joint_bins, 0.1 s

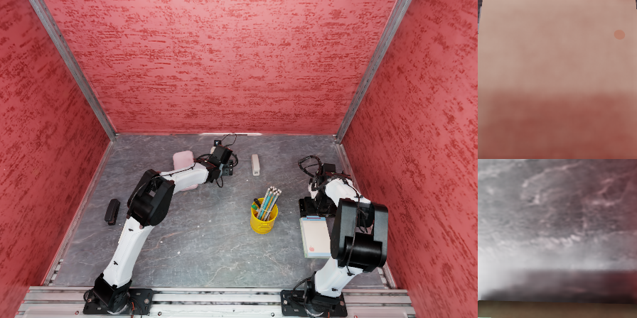R joints -10 96 59 -50 -2 -11, 288 -356 46, 4 0 -100, 0 -100 0, 87. L joints -34 140 105 -16 -23 -25, 536 24 29, 70 0 -72, -1 -100 -1, 86. Camera -114 -62 882, 63 0 -78, 1 -100 1

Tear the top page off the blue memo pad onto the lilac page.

128 128 128 128 128 128 126 128 128 128 128 128 128 224
